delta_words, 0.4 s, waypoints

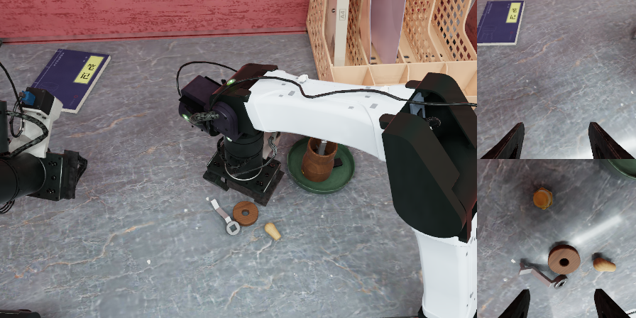R 9 641 365, 1 100 -1, 88 -1 -48, 62. L -275 550 368, 14 72 67, 98 0 -20, 64. Camera 714, 0 83 56, 100 0 0

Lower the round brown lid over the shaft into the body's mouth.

R right 3 down 50 near 6 ccw 1 open 1 L close 1
